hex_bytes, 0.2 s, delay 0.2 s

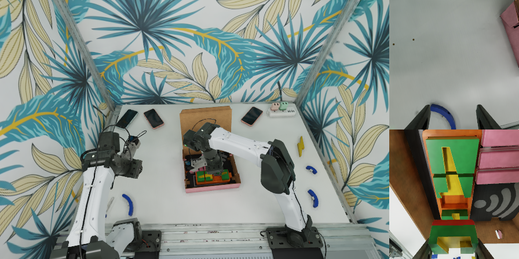R 85 756 384, 26 97 1, -6 1 100, 46. L -252 688 356, 11 91 40, 97 -1 -24, 52. Camera 859, -1 78 62, 100 2 0

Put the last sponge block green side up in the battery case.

80A8018497E1822809A11800800800800800800718
